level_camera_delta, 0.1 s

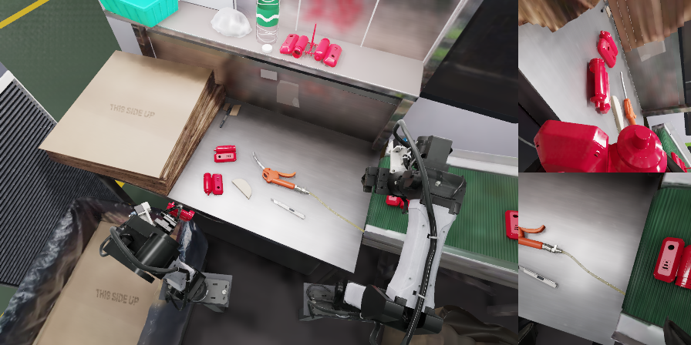R 341 641 354, 2 85 52, 99 5 -10, 91. L -272 895 368, 45 20 87, 39 -92 1, 73. Camera 962, 1 86 51, 100 -2 0

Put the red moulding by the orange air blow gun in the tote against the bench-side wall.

R506503497499501496501 L451520493476477472487
